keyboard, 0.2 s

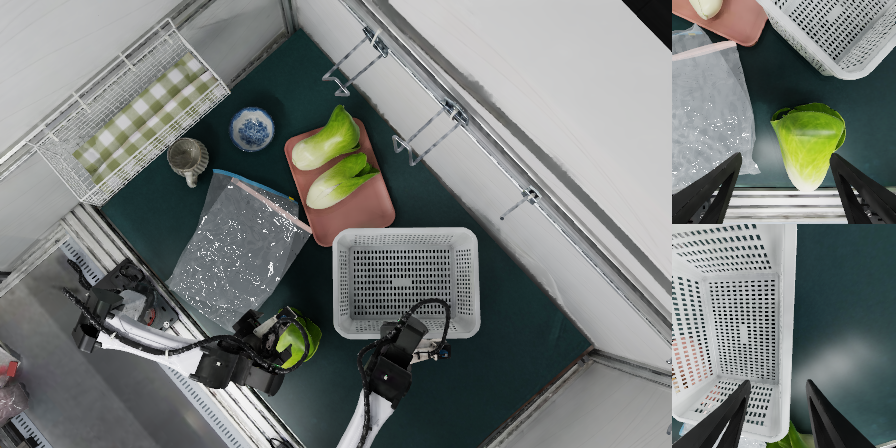R 137 1242 -146, 23 96 17, 2 17 -98, 59. L -154 1227 -131, 33 91 25, 68 -4 -73, 93. Camera 1398, -1 100 9, 100 1 0

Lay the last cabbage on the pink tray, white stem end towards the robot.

R> x1 L> a6 f5 s21
